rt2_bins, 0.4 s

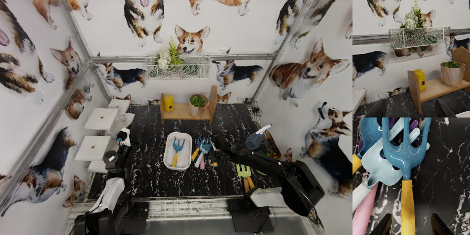R 262 -179 65, 40 4 -91, 20 -98 5, 50. L 312 258 285, 91 -35 23, -34 -93 -10, 56. Camera -114 66 872, 64 -2 -76, -3 -100 0

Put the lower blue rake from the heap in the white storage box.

0 128 128 127 128 128 128 113 128 128 128 128 128 128 96
